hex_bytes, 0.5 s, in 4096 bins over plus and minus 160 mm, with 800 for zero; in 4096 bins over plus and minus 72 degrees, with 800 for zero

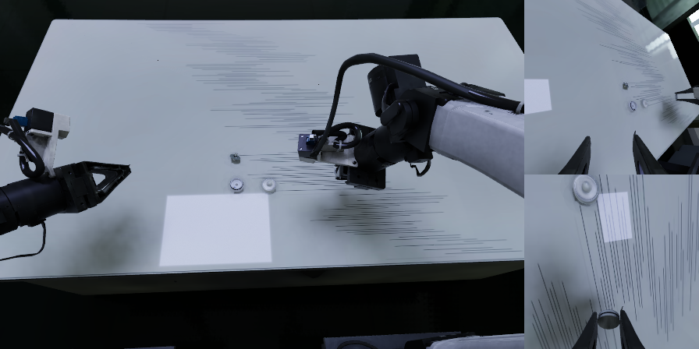R 159 488 269, -23 95 22, 11 -20 97, 19. L -225 435 230, 59 51 63, 76 -61 -21, 38. Camera 561, 2 88 47, 100 -3 0

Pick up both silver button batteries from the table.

B117D480977DB9694DD848028E789C78783277C975
